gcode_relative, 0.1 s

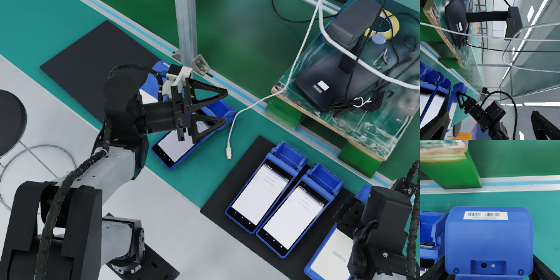R 359 -118 88, 65 4 -76, 0 -100 -5, 79. L 302 226 235, 75 -67 -1, 2 1 100, 93. Camera -9 7 811, 37 29 -88, 62 -79 0

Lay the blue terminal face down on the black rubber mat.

T1 G91 G1 X-1.8 Y-0.6 Z-8.3 A-0.6 B1.2 C0.0 S65.2
